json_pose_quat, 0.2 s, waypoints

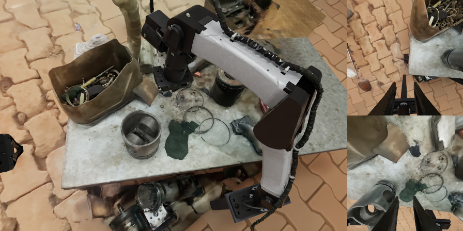R 374 -88 162, 12 2 -99, 6 -100 -2, 29. L 243 299 215, 41 -2 -91, -4 -100 0, 36. Camera 53 46 623, 43 -24 -87, -27 -96 13
{"right": {"position": [0.374, -0.088, 0.162], "rotation": [0.009, -0.998, -0.030, -0.060], "gripper": 0.029}, "left": {"position": [0.243, 0.299, 0.215], "rotation": [0.005, 0.977, -0.017, 0.211], "gripper": 0.036}}

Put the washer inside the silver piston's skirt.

{"right": {"position": [0.392, -0.088, 0.114], "rotation": [-0.004, -0.999, 0.029, -0.043], "gripper": 0.030}, "left": {"position": [0.244, 0.299, 0.215], "rotation": [0.005, 0.977, -0.017, 0.212], "gripper": 0.037}}
